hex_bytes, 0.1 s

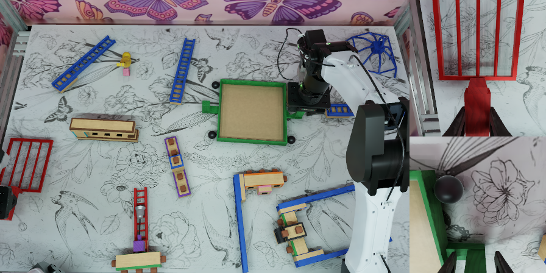R 249 843 440, -2 100 1, 100 2 -7, 43. L -450 797 191, 1 97 26, 100 0 -6, 28. Camera 866, 0 92 40, 100 0 0

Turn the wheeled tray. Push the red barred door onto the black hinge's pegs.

8017FB7FF80080080085D800800800800800800FFF
